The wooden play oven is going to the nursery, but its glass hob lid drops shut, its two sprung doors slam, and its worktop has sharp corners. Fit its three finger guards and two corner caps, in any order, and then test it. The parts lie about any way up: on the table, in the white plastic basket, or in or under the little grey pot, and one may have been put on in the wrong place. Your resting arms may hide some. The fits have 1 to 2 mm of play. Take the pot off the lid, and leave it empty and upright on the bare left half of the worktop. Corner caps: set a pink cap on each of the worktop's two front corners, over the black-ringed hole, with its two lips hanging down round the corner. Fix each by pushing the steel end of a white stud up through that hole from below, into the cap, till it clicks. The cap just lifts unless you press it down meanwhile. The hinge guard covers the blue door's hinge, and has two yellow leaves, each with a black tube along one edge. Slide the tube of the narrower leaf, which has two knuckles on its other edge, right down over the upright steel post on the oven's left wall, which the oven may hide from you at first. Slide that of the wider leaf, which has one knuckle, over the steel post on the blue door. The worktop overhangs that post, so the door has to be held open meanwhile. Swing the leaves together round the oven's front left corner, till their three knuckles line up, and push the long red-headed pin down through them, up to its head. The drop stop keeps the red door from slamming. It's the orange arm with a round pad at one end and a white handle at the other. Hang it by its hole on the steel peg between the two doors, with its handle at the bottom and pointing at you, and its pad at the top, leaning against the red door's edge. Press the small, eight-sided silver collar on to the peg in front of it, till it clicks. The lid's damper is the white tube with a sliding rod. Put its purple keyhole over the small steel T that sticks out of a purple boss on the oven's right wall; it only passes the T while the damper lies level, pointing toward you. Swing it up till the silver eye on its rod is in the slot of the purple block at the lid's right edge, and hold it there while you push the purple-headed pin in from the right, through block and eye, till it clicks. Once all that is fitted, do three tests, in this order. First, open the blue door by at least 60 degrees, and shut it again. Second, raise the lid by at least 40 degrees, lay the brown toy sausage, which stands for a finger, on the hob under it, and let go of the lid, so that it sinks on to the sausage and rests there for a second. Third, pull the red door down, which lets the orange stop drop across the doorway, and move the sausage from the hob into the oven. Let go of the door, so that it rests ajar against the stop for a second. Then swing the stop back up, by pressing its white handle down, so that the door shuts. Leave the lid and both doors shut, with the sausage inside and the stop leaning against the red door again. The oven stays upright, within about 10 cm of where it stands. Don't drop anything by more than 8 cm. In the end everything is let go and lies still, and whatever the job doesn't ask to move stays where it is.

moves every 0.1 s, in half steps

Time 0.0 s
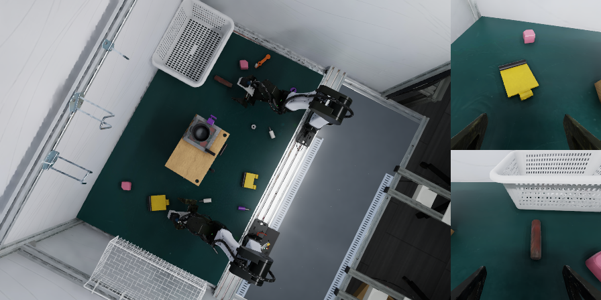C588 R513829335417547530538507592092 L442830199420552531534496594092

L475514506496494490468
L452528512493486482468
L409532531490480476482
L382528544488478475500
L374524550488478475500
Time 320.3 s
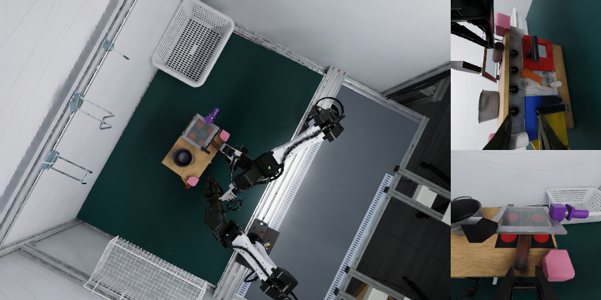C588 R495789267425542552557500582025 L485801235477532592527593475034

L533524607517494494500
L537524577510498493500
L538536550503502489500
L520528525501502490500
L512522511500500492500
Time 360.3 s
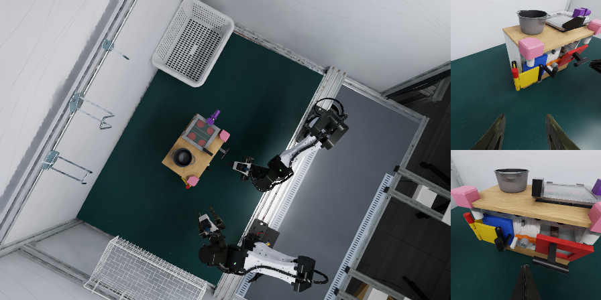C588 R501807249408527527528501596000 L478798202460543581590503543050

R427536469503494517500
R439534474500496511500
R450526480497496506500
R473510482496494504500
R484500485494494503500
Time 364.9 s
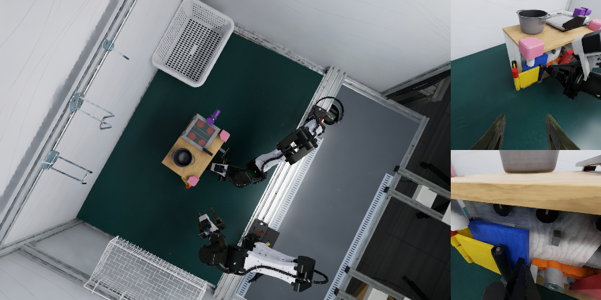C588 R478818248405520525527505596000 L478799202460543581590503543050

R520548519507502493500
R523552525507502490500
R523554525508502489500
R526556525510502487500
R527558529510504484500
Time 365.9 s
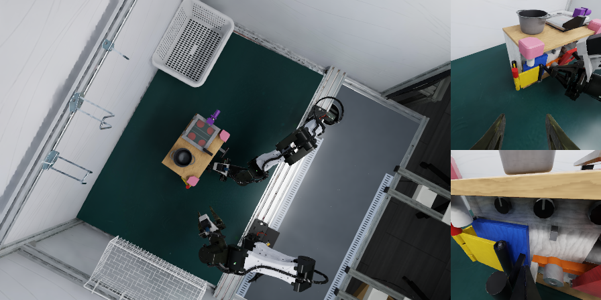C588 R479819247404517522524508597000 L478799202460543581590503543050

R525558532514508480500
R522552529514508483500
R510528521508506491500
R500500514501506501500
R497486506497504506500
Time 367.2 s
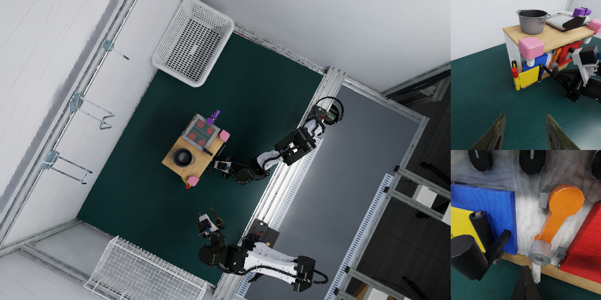C588 R482827251406525525526500597000 L478799202460543581590503543050

R499490501
R499492501
R499494501
R499494501
R499494501
R499494501
R499494501
R499494501
R499496501
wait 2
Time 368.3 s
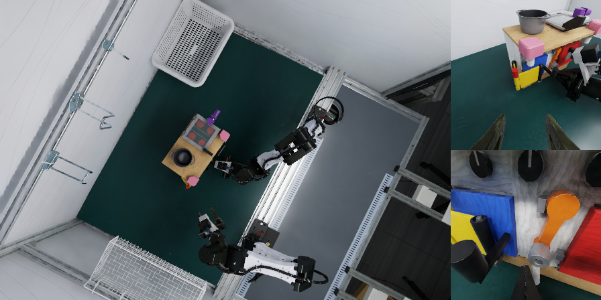C588 R482826251406524526527500596000 L478799202460543581590503543050

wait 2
R497500497501502499500
R494498492500504497500
R512494484500506497500
R532494478501504496500
R565490471503502494500
R586484469504502493500
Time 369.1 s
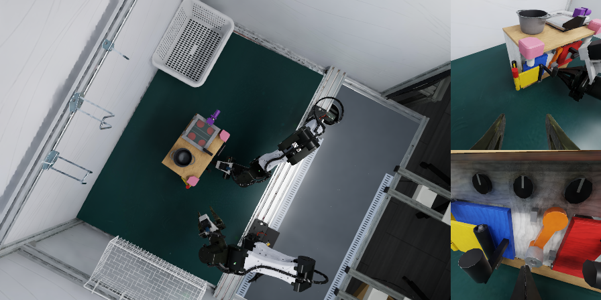C588 R485822251408522532533501594000 L478799202460543581590503543050

R604476464507498490540
R611474457507494487540
R607462450504490490540
R601450442500486494531
R571478455501486493523
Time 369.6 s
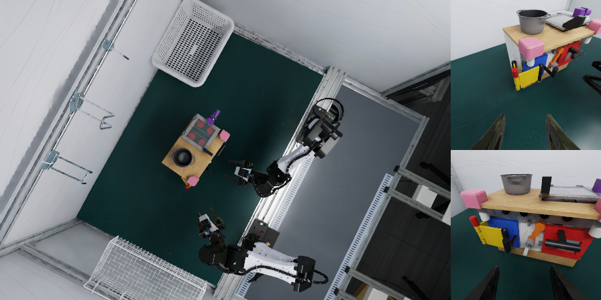C588 R503805244407519530532505595065 L478799202460543581590503543050

R545512471505488489508
R524542484510490484500
R517552486511490483500
R514546483508490486500
R512542481508490489500
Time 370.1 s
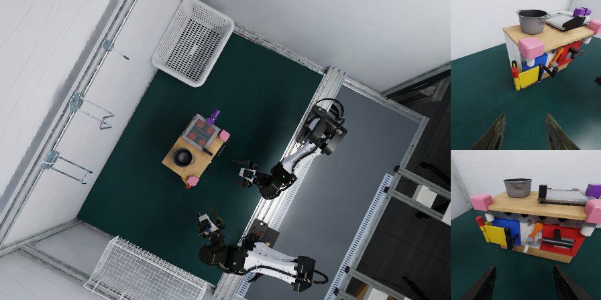C588 R506804244407521530531504595069 L478799202460543581590503543050

R510536481507490490500
R505530480506490491500
R504522482504492493500
R500512489501494496500
R500504494
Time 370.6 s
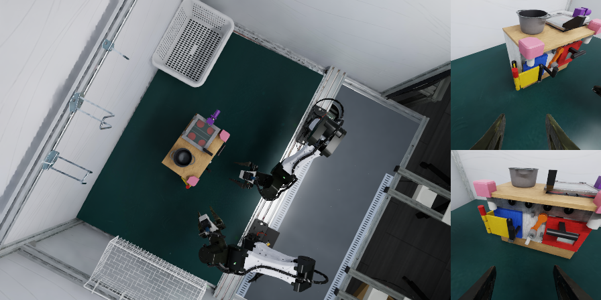C588 R507808242407524527528500596069 L478799202460543581590503543050

hold
hold
hold
hold
hold
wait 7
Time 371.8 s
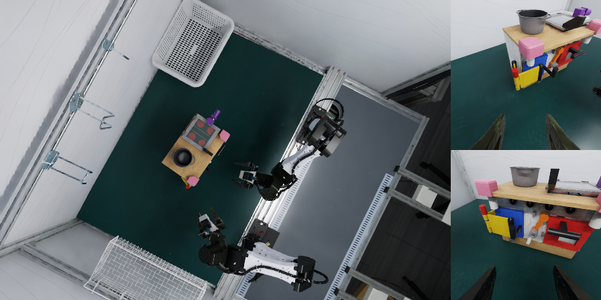C588 R507809241407524526527500596069 L478799202460543581590503543050

hold
hold
hold
hold
hold
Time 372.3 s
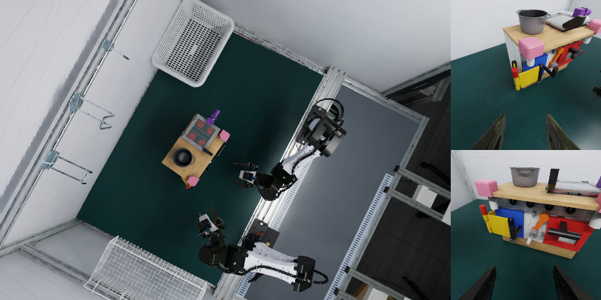C588 R507809241407524526527500596069 L478799202460543581590503543050

done
